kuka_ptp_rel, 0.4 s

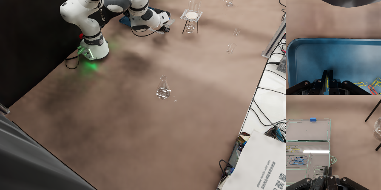R joints -12 49 47 -151 -12 205 -61, 286 -106 23, -1 65 -76, 100 1 0, 3. L joints -117 40 22 -110 -24 145 105, -42 -89 16, 0 0 -100, 7 100 0, 7. Camera 845 -1142 900, -36 44 -82, 83 55 -7

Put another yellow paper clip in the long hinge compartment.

R: GRIP(0.0)
L: PTP_REL {A1 1.21, A2 -5.14, A3 3.86, A4 -3.01, A5 1.28, A6 -2.78, A7 3.43}
L: GRIP(6.8)
